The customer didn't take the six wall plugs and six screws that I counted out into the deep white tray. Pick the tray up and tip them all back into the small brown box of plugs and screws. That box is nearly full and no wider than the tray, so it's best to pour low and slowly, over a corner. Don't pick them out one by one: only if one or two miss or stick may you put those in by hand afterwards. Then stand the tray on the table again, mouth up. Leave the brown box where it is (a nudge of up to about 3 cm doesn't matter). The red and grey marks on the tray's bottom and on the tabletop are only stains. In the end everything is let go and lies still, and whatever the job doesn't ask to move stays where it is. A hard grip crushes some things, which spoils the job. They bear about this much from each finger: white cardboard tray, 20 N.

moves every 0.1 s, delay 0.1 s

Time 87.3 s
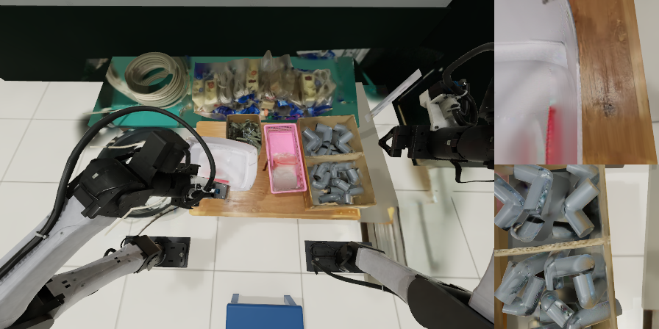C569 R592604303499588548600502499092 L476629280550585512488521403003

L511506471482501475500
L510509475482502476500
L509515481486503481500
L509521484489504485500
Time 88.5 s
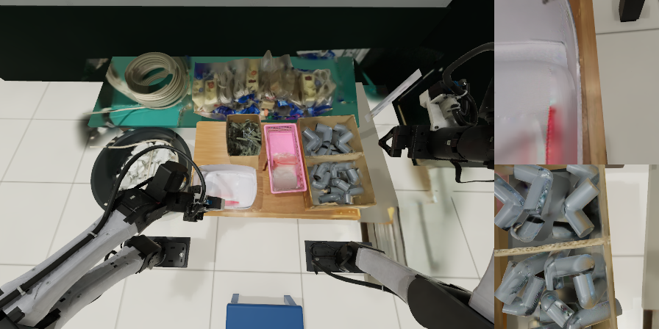C569 R592604303499588548600502499092 L477656273571571499494505400003

L505504495496502494500
L505502495496503494500
L505501495496503494500
L506500496497503494500
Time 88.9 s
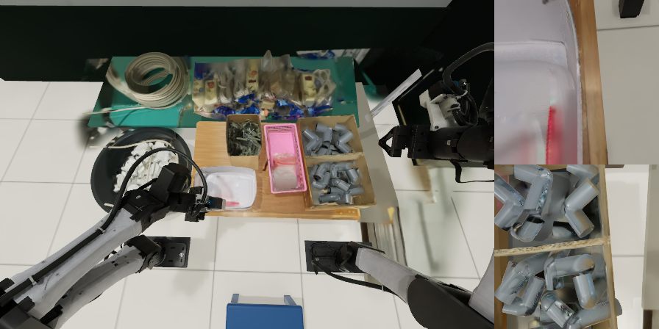C569 R592604303499588548600502499092 L477660273571571499494504400003

L505501496497503494500
L505501496497503495500
L503501495497503496500
L502500494497502497500
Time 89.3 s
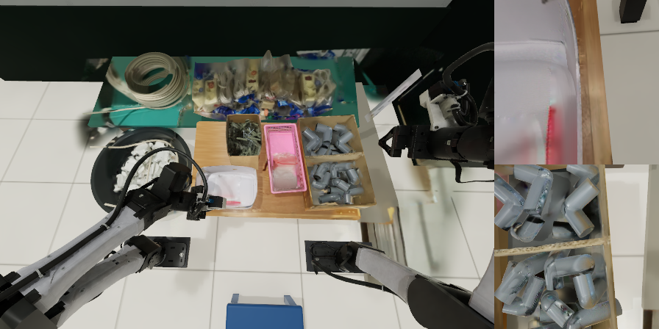C569 R592604303499588548600502499092 L478661274572569498494504400003

L502500494497502497500
L502500494497502497500
L502500494497502497500
L501500494497502498500
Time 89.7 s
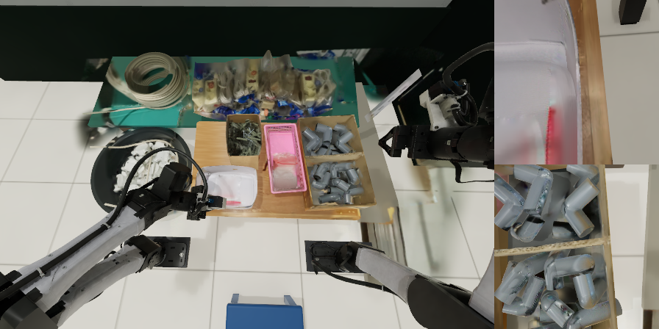C569 R592604303499588548600502499092 L478661274573569498494504400003

L501500494498502498500
L501500495498502498500
L501499497
L501498499
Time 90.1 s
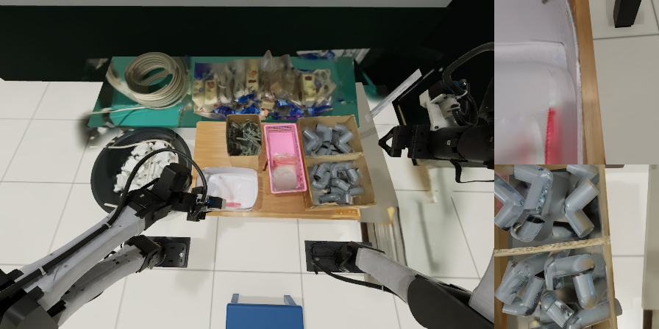C569 R592604303499588548600502499092 L479661273574567495492502400003

L501498500
L501498500
L501498500
L501498500
L501498500
L501498500
L501498500
hold
hold
L500498501
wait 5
L501499501501500500527
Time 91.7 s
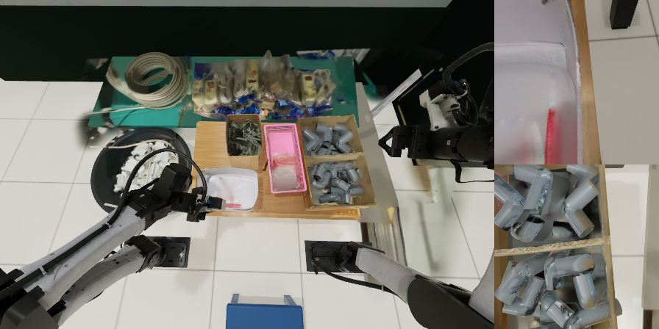C569 R592604303499588548600502499092 L479661272574567495492501400003

L501499501501500500527
L500499502501499500514
L500499502
L500499502
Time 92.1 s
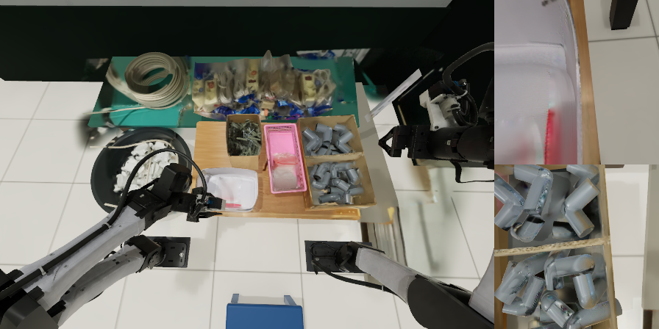C569 R592604303499588548600502499092 L479661272574567495492501400029

hold
L501497503
L501494505
L502487506
L503481507
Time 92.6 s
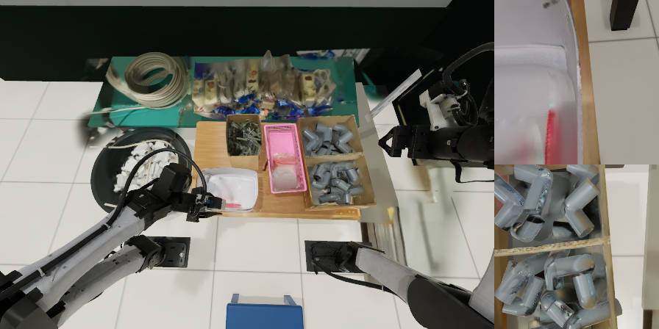C569 R592604303499588548600502499092 L479660272574567494492500400029

L501474506
L499468505
L496459506503500499512
L494453507503500499512
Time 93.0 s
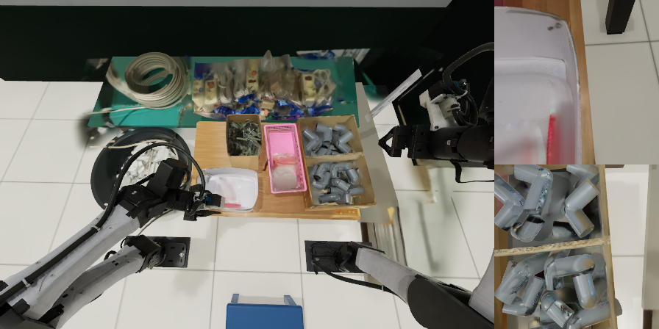C569 R592604303499588548600502499092 L478653272573568493493498400032

L493450508505501498533
L493450507506502497528
L492456506505502497536
L493462505505503497524
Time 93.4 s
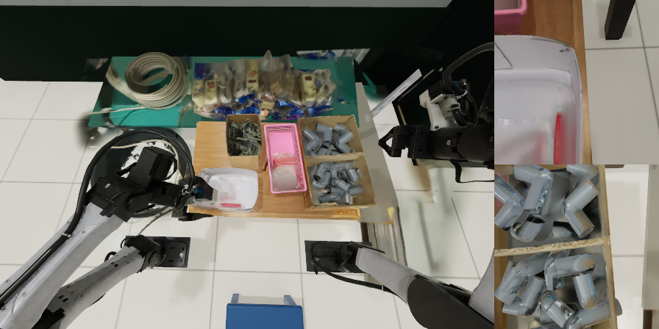C569 R592604303499588548600502499092 L475638273573569494495497400073

L496476504505503498512
L500487504504503498500
L500496502502502499500
L500497502
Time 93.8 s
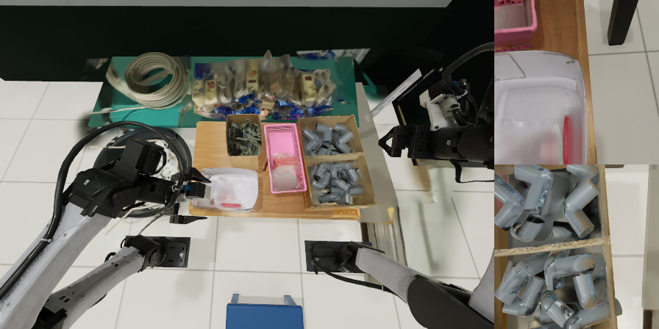C569 R592604303499588548600502499092 L473631274574568495493501400091

L500497502
L501497502
L501498502
hold
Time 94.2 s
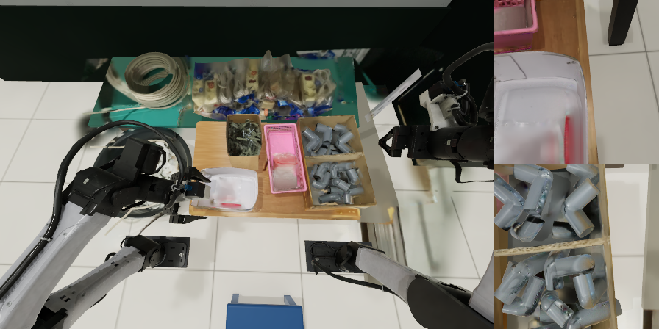C569 R592604303499588548600502499092 L473630274574567495493501400091

hold
hold
hold
hold
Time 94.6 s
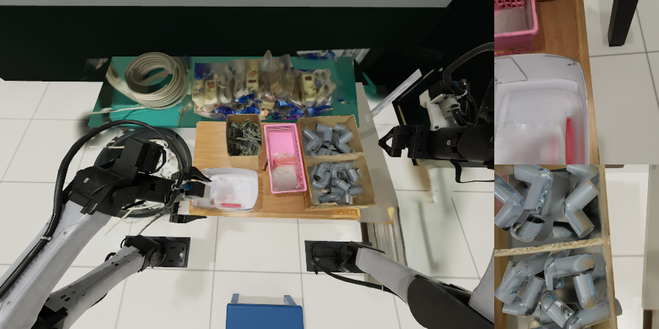C569 R592604303499588548600502499092 L474630274574567495492501400091

hold
hold
hold
hold
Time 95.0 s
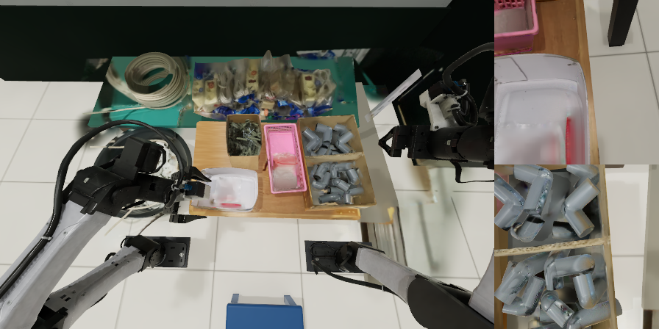C569 R592604303499588548600502499092 L474630274574567495492501400091

hold
hold
hold
hold
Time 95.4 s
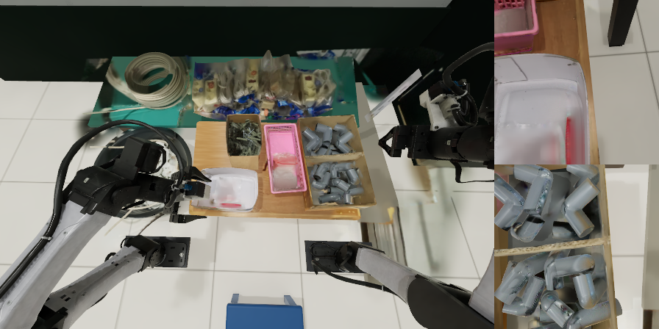C569 R592604303499588548600502499092 L474630274574567495492501400091

hold
hold
hold
hold
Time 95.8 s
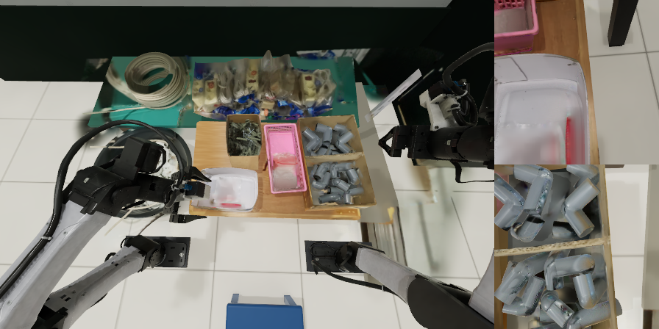C569 R592604303499588548600502499092 L474630274574567495492501400091

done
